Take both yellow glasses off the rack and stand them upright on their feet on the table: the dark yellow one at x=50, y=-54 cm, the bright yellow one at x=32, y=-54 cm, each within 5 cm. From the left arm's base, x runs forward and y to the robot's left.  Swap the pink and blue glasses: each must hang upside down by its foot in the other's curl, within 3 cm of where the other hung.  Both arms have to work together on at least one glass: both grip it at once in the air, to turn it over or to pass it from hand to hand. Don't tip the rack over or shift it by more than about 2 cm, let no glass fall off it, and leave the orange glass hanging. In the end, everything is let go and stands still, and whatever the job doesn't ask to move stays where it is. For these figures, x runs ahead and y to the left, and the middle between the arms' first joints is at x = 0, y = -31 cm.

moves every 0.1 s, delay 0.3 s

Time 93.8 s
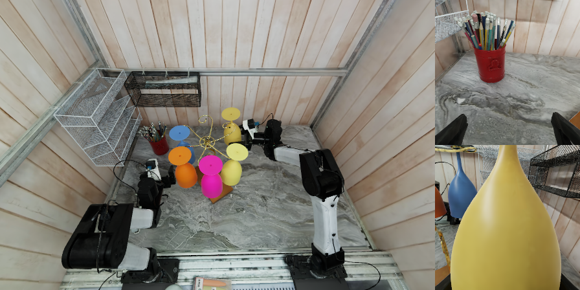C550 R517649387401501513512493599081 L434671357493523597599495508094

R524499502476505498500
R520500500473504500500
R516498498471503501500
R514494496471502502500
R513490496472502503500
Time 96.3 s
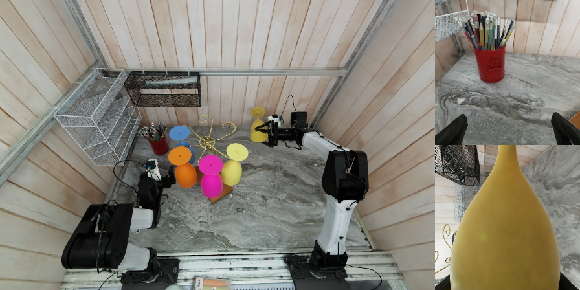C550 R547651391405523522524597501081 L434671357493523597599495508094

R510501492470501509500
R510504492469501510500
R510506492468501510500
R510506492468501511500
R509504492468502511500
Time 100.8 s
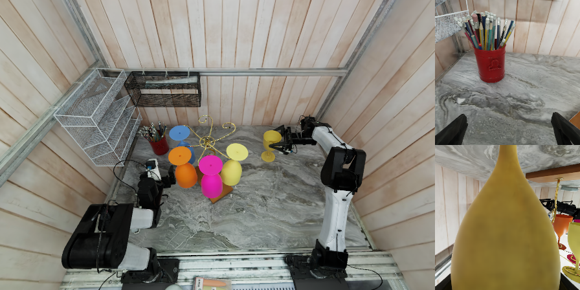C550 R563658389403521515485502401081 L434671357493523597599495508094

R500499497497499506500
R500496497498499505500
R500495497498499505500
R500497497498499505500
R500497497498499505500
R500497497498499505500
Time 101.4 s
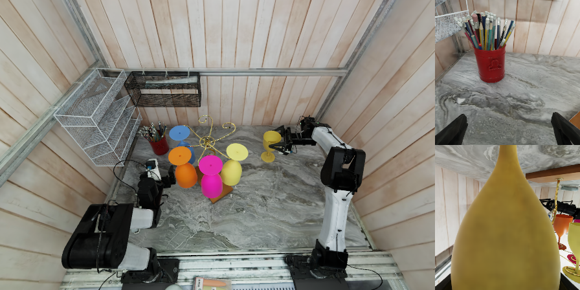C550 R563658390403521515485502401081 L434671357493523597599495508094

R500498497498500505500
R500498497498500505500
R500498497498500505500
R500495497498499505500
R500494497498499505500
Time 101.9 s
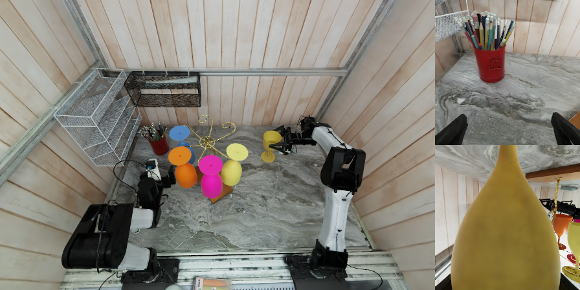C550 R563659389403521515485502401081 L434671357493523597599495508094

R500494496498499505500
R500496497498499505500
R500497497498499505500
R500497497498499505500
R500497497498499505500
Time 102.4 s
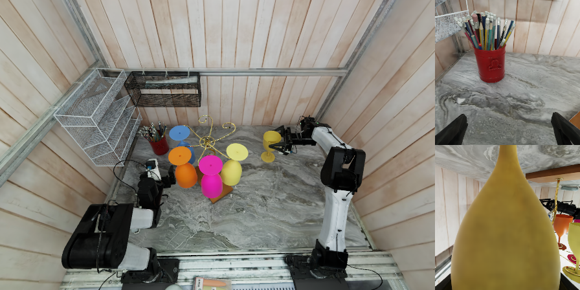C550 R563659389403521515485501401081 L434671357493523597599495508094

R500498497498500505500
R500498498498500505500
R500498497498500505500
R500495497498499505500
R500495496498499505500
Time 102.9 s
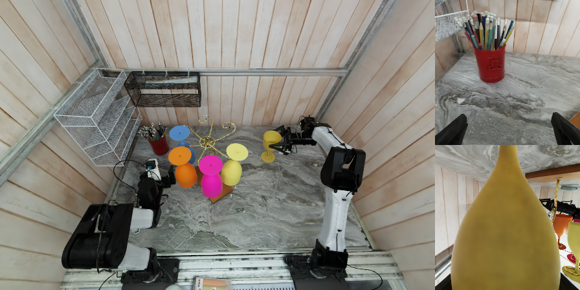C550 R563659389403521515485502401081 L434671357493523597599495508094

R500495496498499505500
R500496497498499505500
R500496497498499505500
R500496497498499505500
R500497497498500505500
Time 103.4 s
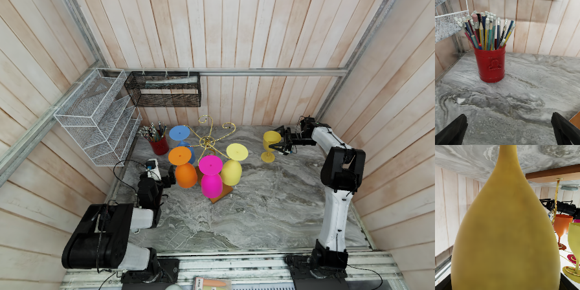C550 R563659389403521515485501401081 L434671357493523597599495508094

R500498497498500505500
R500498497498500505500
R500495497498499505500
R500494497498499505500
R500494496498499505500
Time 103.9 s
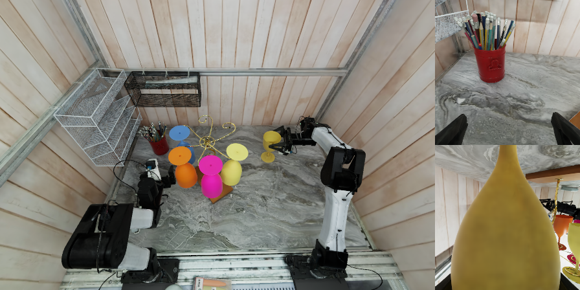C550 R563659390403521515485501401081 L434671357493523597599495508094

R500496497498499505500
R500497497498499505500
R500497497498499505500
R500498497498499505500
R500498497498500505500
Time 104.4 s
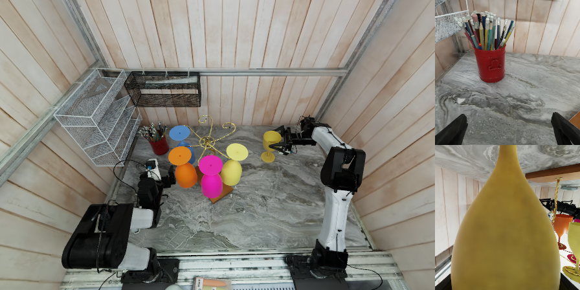C550 R563658389403521515485501401081 L434671357493523597599495508094

R500498498498500505500
R500498498498500505500
R500496497498499505500
R500496496498499505500
R500496496498499505500
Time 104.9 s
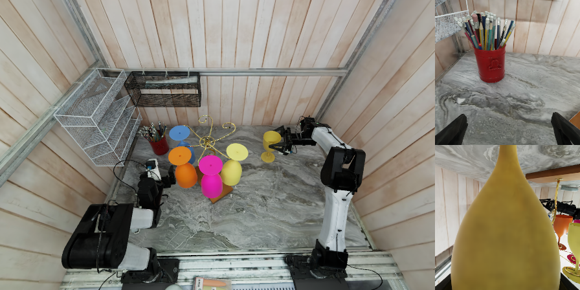C550 R563659390403521515485502401081 L434671357493523597599495508094

R500496497498499505500
R500496497498499505500
R500500497498499505500
R499505498498499505500
R499509498498499505500
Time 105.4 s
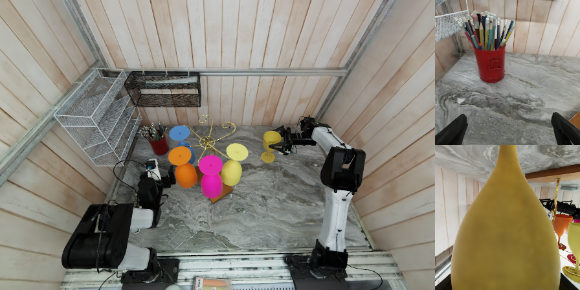C550 R563658389403521515485501401081 L434671357493523597599495508094

R499512498499499505500
R499514498498499506500
R499515497498499506500
R499512497498499506500
R499508496498499505500
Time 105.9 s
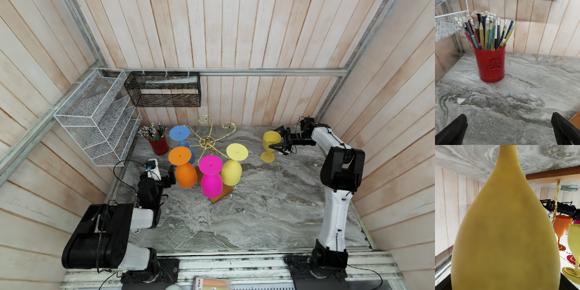C550 R563660390403521515485502401081 L434671357493523597599495508094

R498504496498499505500
R499503496498499505500
R499503496498499505514
R499503496497499505512
R499503496497499505509
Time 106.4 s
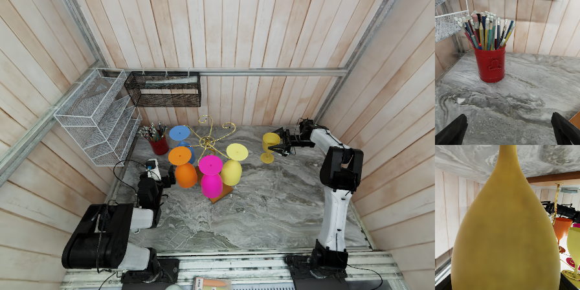C550 R563662390403520515485503401081 L434671357493523597599495508094

R499503496497499505500
R499503496497499505500
R499503496497499505500
R506498495497501504500
R514492495498503503500
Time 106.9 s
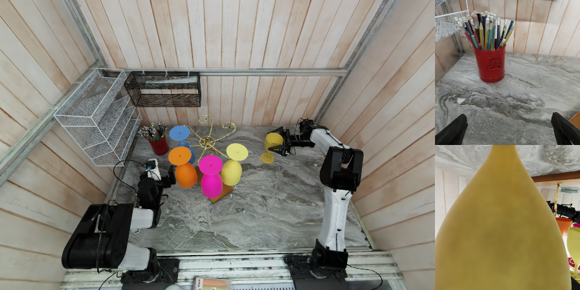C550 R562662390403520515486503401092 L434671357493523597599495508094

R530478493499507501500
R542464491500510500500
R524460479501506499500
R500458468503501499500
R479465462504496498500
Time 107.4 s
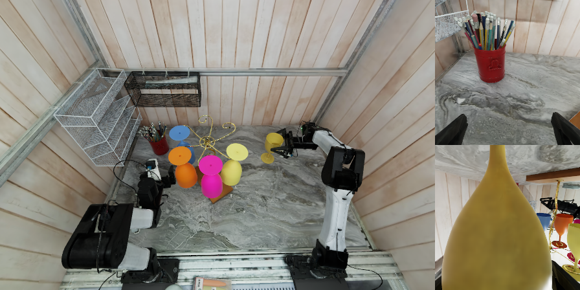C550 R570663389403517519480497402092 L434671357493523597599495508094

R466475461503493498500
R464483464504492498500
R464488464504492498500
R474488474505494498500
R474487475506493498500
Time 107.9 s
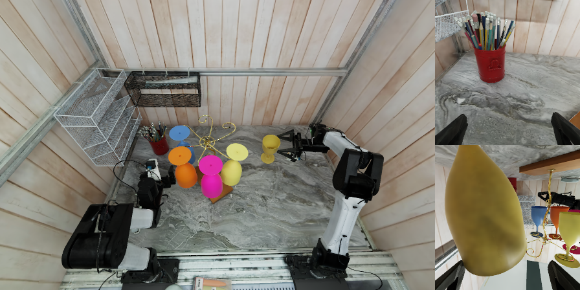C550 R567655376403517518481496402092 L434671357493523597599495508094

R473486474506493498500
R468488467505491498500
R473487472505493498500
R473487474506492498500
R473489472505492498500
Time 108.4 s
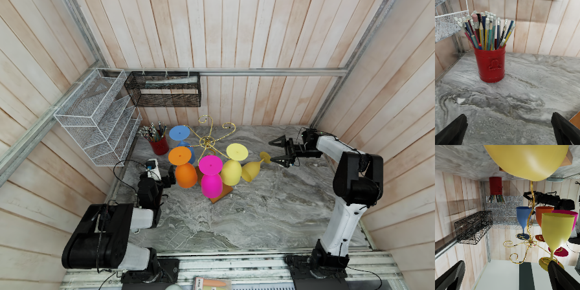C550 R556655366402517508491496401092 L434671357493523597599495508094

R469490468504490498500
R473490473504491498500
R475490476505492498500
R478492478504492498500
R478492479504492498500
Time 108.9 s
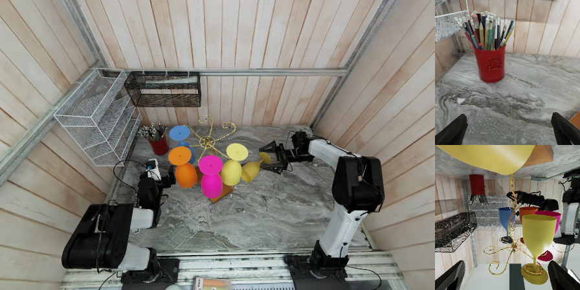C550 R544653356401517496503498400092 L434671357493523597599495508094

R479491481504493498500
R483491484503494498500
R489491487503496497500
R490492489503496497500
R491492490503497497500
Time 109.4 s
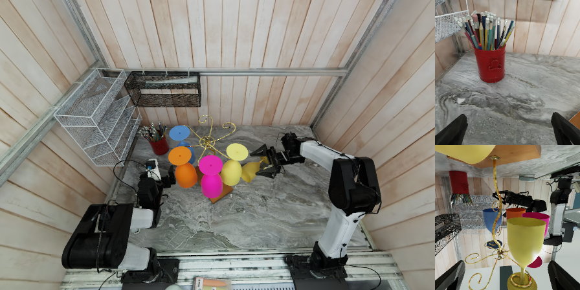C550 R536653350402516487513499401092 L434671357493523597599495508094

R490492491503496498500
R490492492503497498500
R490492492504497498500
R491492494504497498500
R494492495503498497500
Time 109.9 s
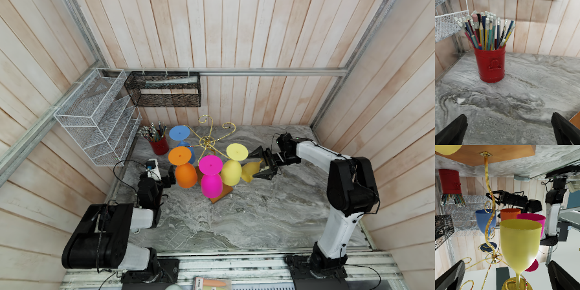C550 R533653347403516483517498401092 L434671357493523597599495508094

R497492496503499497500
R498492497503499497500
R499492498503499497500
R499492498503499497500
R499493498503499498500
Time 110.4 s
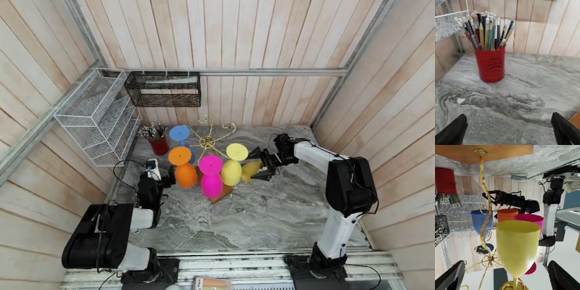C550 R531653346403516481519499402092 L434671357493523597599495508094

R499495497503499497500
R499495497503500497500
R498495498503500497500
R498495498503500497500
R499496497502499497500
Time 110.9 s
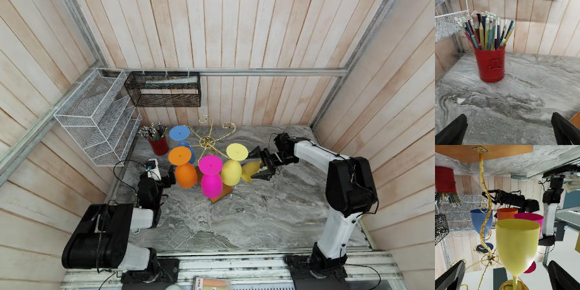C550 R531652346403516481519499402092 L434671357493523597599495508094

R499496496502499497500
R499495496502499497500
R499496497503499497500
R499495497503499497500
R498496498503499497500
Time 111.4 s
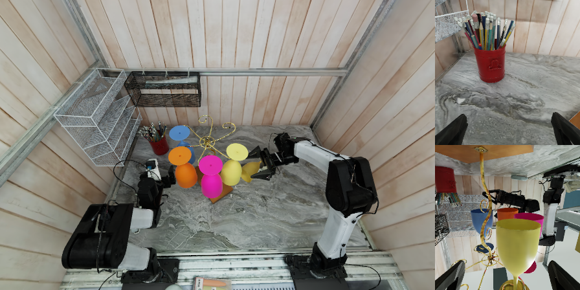C550 R531652346403516481519499402092 L434671357493523597599495508094

R499496498503500497500
R498495498503500497500
R498496498503500497500
R499496497503499497500
R499496496502499497500
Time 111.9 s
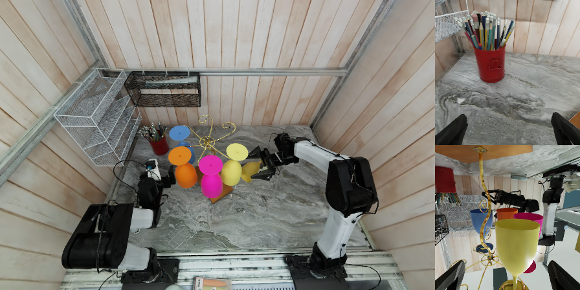C550 R531652346403516481519499402092 L434671357493523597599495508094

R499496496502499497500
R499495497502499497500
R499495497503500497500
R499496498503500497500
R498496498503500497500
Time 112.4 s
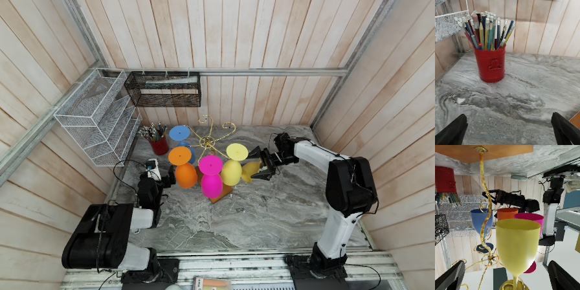C550 R531652346403516481519499402092 L434671357493523597599495508094

R499496497502499497500
R499496496502499497500
R499496496502499497500
R499496497503499497500
R499496497503500497500
